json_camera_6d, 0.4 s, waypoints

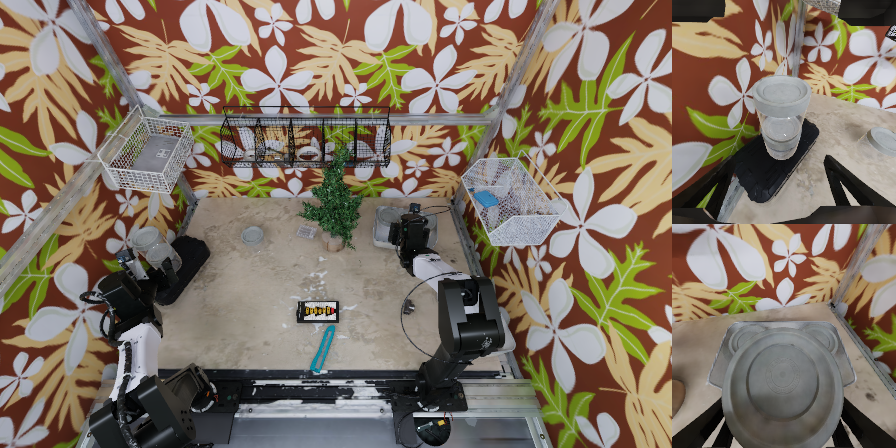R 247 16 966, 20 -34 92, 98 16 -15, 77. L -531 122 807, -37 -46 81, 92 -30 25, 91. Camera 906, 0 -63 -78
{"right": {"position": [0.247, 0.016, 0.966], "rotation": [0.100, -0.927, -0.360, 0.975, 0.163, -0.149], "gripper": 0.077}, "left": {"position": [-0.531, 0.122, 0.807], "rotation": [-0.132, -0.832, -0.539, 0.920, -0.305, 0.245], "gripper": 0.091}}

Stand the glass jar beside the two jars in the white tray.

{"right": {"position": [0.257, 0.022, 1.013], "rotation": [0.101, -0.927, -0.362, 0.977, 0.161, -0.140], "gripper": 0.060}, "left": {"position": [-0.546, 0.101, 0.844], "rotation": [-0.123, -0.828, -0.547, 0.925, -0.296, 0.239], "gripper": 0.091}}
